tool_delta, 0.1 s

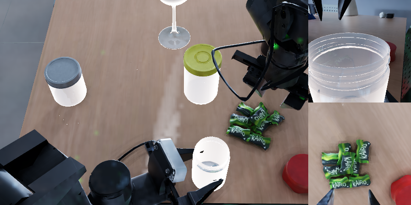R 184 602 437, 7 98 16, 80 4 -59, 36. L 60 662 333, 92 3 39, 39 2 -92, 63. Camera 705, -4 81 59, 100 5 0

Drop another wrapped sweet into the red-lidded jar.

R520512546501488524505 L496500499500498499460
